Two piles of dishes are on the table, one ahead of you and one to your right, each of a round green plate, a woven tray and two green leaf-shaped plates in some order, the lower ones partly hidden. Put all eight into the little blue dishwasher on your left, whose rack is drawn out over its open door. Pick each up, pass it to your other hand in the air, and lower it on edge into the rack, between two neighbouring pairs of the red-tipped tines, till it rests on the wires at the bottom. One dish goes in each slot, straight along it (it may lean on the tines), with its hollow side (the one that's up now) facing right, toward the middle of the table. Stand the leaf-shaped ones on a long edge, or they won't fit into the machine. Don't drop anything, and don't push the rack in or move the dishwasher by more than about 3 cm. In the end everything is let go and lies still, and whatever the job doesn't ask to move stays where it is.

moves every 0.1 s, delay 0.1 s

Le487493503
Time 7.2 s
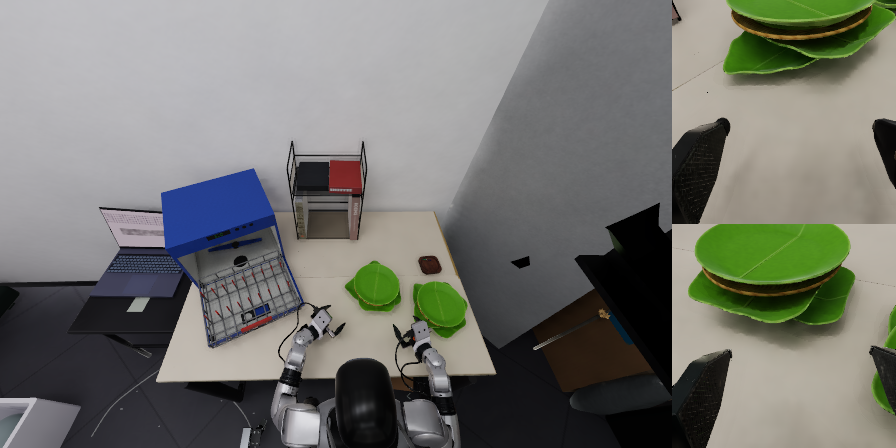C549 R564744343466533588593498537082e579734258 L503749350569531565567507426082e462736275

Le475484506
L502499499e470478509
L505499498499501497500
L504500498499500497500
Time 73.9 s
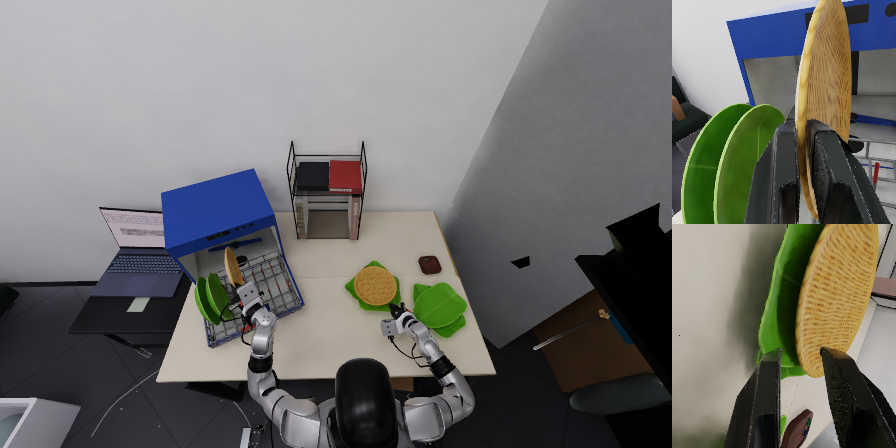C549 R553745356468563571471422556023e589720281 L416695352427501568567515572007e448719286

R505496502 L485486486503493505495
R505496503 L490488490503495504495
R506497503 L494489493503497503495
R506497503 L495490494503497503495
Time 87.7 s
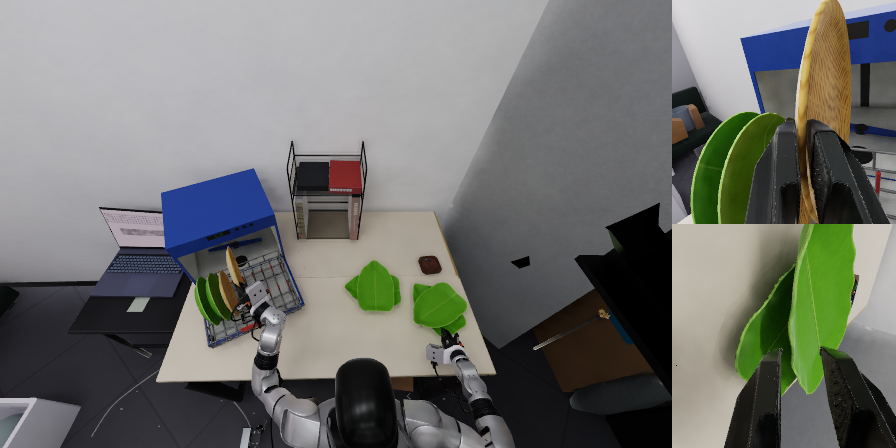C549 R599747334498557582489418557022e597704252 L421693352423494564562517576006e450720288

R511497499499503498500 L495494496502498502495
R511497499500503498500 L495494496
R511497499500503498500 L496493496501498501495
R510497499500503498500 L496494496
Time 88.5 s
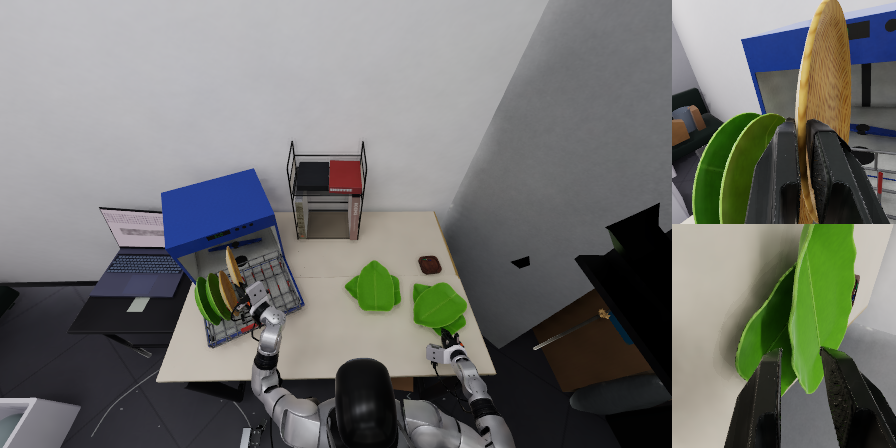C549 R599747334498557582489418557022e597704252 L421693352423494564562518576006e450719288

R510498499500503498500 L496494496
R510498499499503498500 L496494496
R510498499499503498500 L496494496
R509499499 L496494496
R508498499 L496494496
R507499499 L496495497
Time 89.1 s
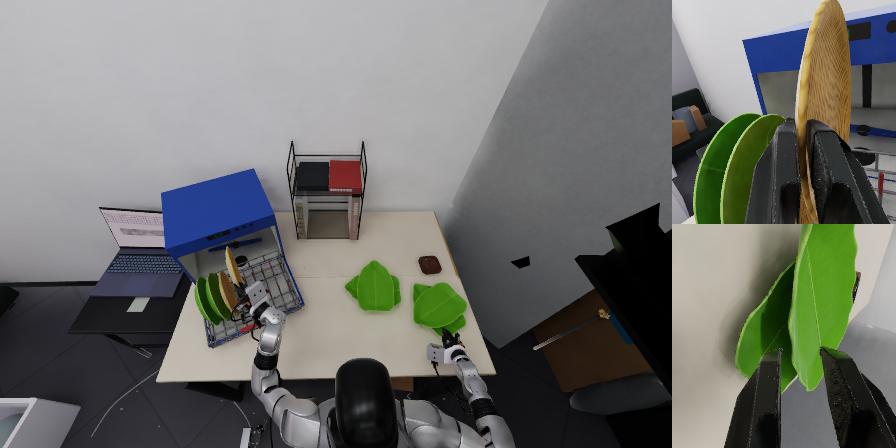C549 R599747334499558582489419557022e597704252 L421693352423493563562518577006e450719288

R507498499 L497496497
R507498500 L498497498
R507498500 L498498498
R507498500 L498499499
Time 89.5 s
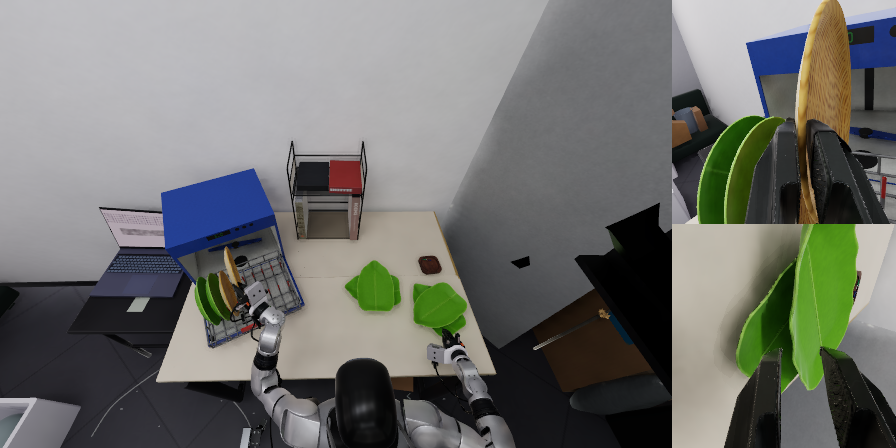C549 R599747334499558582489419557022e597704252 L421692351422492563561517577006e450719288

R507498500 L498499499
R507498500 L498499499
R507499500
R507499500 L498499499
R506499499
R505499499
R505499500
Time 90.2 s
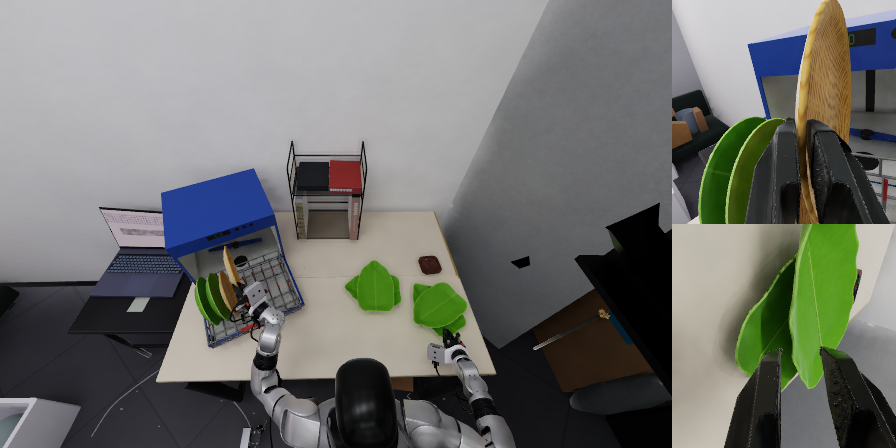C549 R600747334500558582489419557022e597704253 L420692351422492562561517578006e450719288

R504499500
R504499500
R504499499
R504499499
R504499499
R504499500
R504499500
R503499500
R503499500
R503499500
R503499500
R503499500
R502500500
R502500499
R502500499
R503504504500500500500 L499507501499501501495
R504507509501499499500 L497514502497501501495
R505514513500498498500 L496520502496502502495
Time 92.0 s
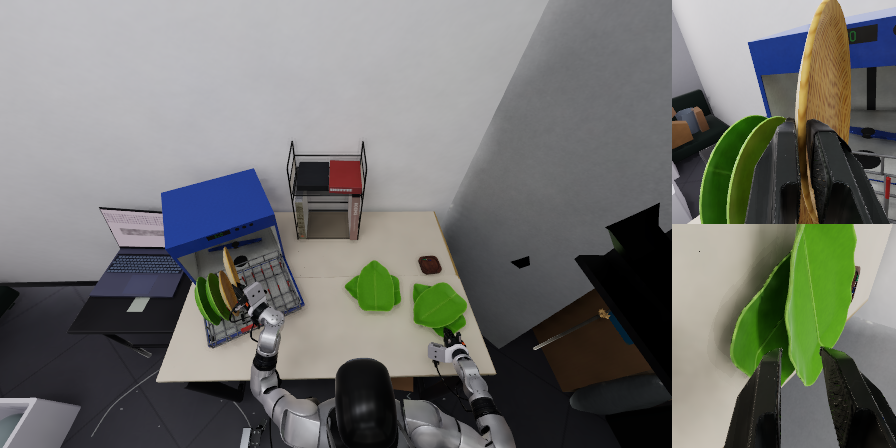C549 R601746335501557582489418557022e597704254 L420693351422493562560519577006e449720287

R505519514498497498500 L497522503496503503495
R504518511497498498500 L498523502496503501495
R503516505497499498500 L500522503497502499495
R503512503 L501523503497501497495
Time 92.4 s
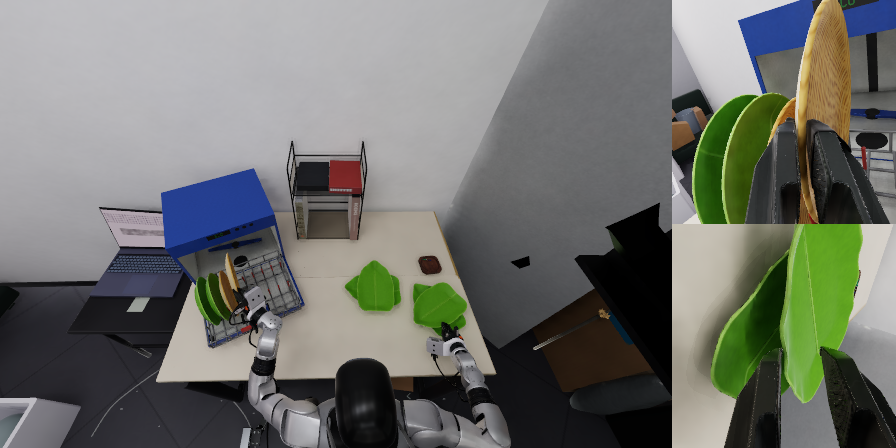C549 R602750341499557582487418556022e597708259 L418702351424496565562524575006e448722283

R502509504 L503526504496501496495
R502508505 L502526504495501495495
R501508505 L501526503495501495495
R501508505 L500527502495500495495
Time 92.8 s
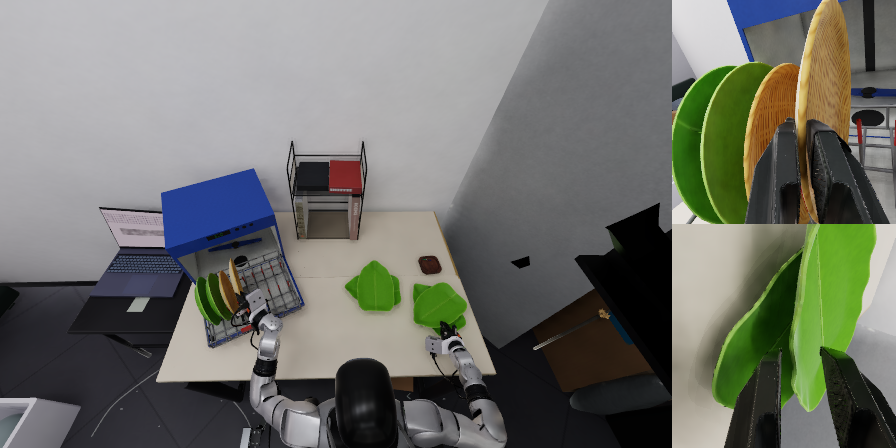C549 R602753343499557582486419556022e597709262 L418710352424502565563525573006e449724281

R501508505 L501528502496500494495
R501506503499500500477 L501523502497501495495
R501505501499500500477 L501519502497501496495
R501504499499500499490 L502513502498501497522
